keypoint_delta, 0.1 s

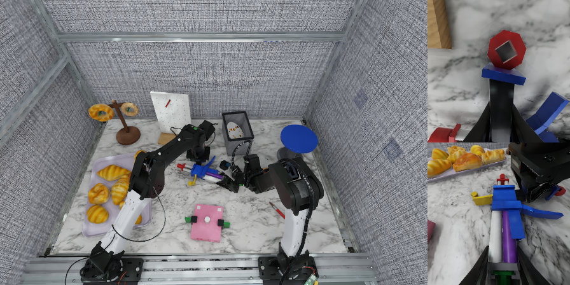R 30 857 479, -81 51 29, 33 -1 94, 41. L -68 861 585, 1 98 18, 100 1 -9, 25. Camera 878, 0 78 63, 100 0 0

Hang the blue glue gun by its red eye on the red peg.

R490504478506494517476497441 L494503507474498509524499501
